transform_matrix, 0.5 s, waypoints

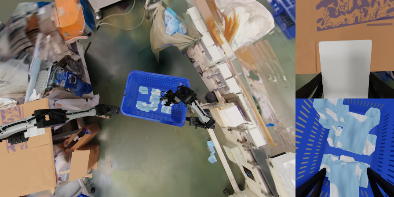R 180 -108 612, -10 51 -85, 99 16 -2, 94. L -212 855 1123, -15 44 -89, 94 34 1, 83. Camera 55 0 1753, 11 8 -99, 13 -99 -7
right matrix: -0.120 0.988 -0.102 0.180 0.845 0.155 0.512 -0.108 0.521 -0.025 -0.853 0.612; gripper: 0.094
left matrix: -0.300 0.942 -0.151 -0.212 0.835 0.336 0.436 0.855 0.461 0.005 -0.887 1.123; gripper: 0.083

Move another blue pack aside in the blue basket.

right matrix: -0.119 0.987 -0.105 0.179 0.843 0.157 0.514 -0.107 0.524 -0.028 -0.851 0.613
left matrix: -0.295 0.942 -0.159 -0.215 0.826 0.335 0.454 0.859 0.481 0.003 -0.877 1.126; gripper: 0.050
